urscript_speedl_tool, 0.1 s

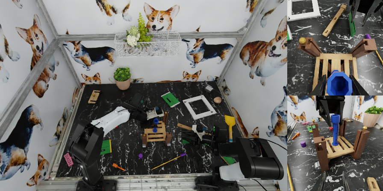R 220 792 370, -93 17 31, 32 0 95, 30. L 56 755 428, 71 70 3, 7 -3 -100, 39. Camera 891, -1 76 64, 100 1 0

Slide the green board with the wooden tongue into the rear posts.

speedl(in_tool([0.000, 0.000, 0.000, 0.00, 0.00, 0.00]), a=5) # right
rq_move(173) # right
speedl(in_tool([0.000, 0.000, 0.000, 0.00, 0.00, 0.00]), a=5) # left
rq_move(153) # left
